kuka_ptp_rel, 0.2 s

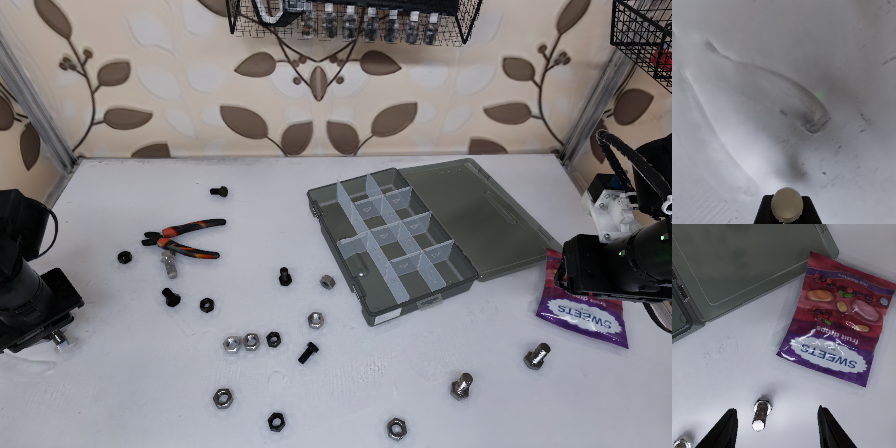R joints -8 74 58 -50 1 0, 296 -345 142, 40 -6 -91, -14 -99 0, 49. L joints 8 92 55 -44 -12 -35, 294 383 49, 14 22 -97, 71 -70 -6, 15. Camera 10 -13 571, 68 -2 -74, -3 -100 0

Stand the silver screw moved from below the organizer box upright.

R: GRIP(49.4)
L: PTP_REL {A1 -2.98, A2 -3.20, A3 -6.41, A4 7.84, A5 -6.27, A6 -1.30}
L: GRIP(0.0)
